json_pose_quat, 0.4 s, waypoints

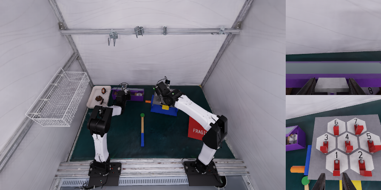R 406 -89 254, 71 -10 -69, -23 -97 -10, 25. L 561 200 153, 97 -10 -22, -10 -100 1, 45. Camera -133 64 887, 66 -1 -75, -2 -100 0
{"right": {"position": [0.406, -0.089, 0.254], "rotation": [0.002, 0.911, -0.125, 0.392], "gripper": 0.025}, "left": {"position": [0.561, 0.200, 0.153], "rotation": [0.033, 0.780, -0.036, 0.624], "gripper": 0.045}}

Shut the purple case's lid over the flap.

{"right": {"rotation": [0.001, 0.911, -0.126, 0.393]}, "left": {"position": [0.547, 0.199, 0.105], "rotation": [0.031, 0.764, -0.036, 0.644], "gripper": 0.041}}
